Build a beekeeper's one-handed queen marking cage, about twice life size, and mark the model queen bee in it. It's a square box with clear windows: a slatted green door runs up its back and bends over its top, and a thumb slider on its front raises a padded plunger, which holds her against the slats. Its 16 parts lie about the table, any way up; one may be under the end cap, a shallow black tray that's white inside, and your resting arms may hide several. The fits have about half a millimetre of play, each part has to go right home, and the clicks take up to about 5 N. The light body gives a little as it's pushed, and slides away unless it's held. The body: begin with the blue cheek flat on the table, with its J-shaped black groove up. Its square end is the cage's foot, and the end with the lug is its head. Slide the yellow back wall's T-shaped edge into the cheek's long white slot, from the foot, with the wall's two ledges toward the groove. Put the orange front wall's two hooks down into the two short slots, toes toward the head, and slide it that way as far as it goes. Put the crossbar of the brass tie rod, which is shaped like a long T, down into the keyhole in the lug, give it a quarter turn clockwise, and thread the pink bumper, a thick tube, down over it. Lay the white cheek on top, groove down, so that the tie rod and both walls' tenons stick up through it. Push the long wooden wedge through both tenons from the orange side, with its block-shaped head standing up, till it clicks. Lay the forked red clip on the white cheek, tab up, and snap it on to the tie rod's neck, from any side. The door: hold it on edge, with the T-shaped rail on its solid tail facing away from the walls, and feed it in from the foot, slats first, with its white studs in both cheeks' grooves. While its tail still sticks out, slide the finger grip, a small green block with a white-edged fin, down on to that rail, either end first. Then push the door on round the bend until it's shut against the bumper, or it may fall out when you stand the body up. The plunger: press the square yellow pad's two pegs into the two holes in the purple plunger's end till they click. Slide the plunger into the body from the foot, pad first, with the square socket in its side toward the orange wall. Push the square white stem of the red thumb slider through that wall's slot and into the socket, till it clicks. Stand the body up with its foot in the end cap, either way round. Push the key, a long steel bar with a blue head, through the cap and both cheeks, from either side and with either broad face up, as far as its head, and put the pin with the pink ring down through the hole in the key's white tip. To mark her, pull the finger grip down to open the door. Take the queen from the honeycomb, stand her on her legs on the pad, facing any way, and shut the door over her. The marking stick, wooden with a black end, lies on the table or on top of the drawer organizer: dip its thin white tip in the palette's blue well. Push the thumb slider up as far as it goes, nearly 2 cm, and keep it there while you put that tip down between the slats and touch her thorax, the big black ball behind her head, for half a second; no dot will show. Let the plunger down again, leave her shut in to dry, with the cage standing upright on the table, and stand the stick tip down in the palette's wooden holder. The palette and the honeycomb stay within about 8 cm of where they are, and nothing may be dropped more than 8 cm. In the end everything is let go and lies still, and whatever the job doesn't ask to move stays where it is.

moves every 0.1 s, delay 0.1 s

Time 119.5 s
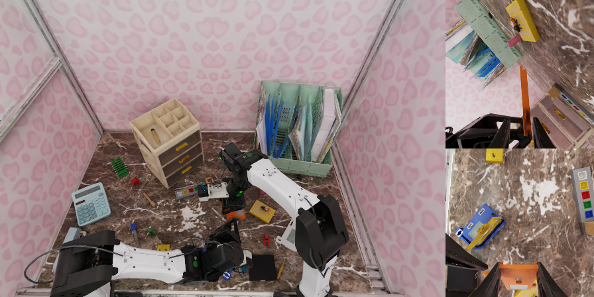C550 R498691343463592489488507599044 L505694333532540586433574491026

R489477488500505509490
R490479491501504508490
R490480494501502507490
R490482495502501507490
R491483495502500506490
